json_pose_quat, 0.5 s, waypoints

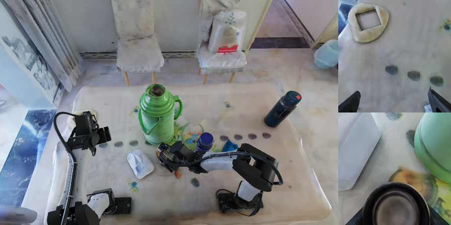R 210 34 29, 35 57 -75, 85 -53 -1, 70. L 279 357 170, 54 15 -83, 27 -96 0, 91. Camera -122 46 970, 54 -3 -84, -4 -100 1
{"right": {"position": [0.210, 0.034, 0.029], "rotation": [0.177, -0.817, -0.453, -0.310], "gripper": 0.070}, "left": {"position": [0.279, 0.357, 0.170], "rotation": [0.042, -0.947, -0.131, -0.290], "gripper": 0.091}}

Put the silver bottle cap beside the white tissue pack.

{"right": {"position": [0.211, 0.028, 0.026], "rotation": [0.172, -0.818, -0.452, -0.311], "gripper": 0.046}, "left": {"rotation": [0.042, -0.947, -0.131, -0.289], "gripper": 0.092}}
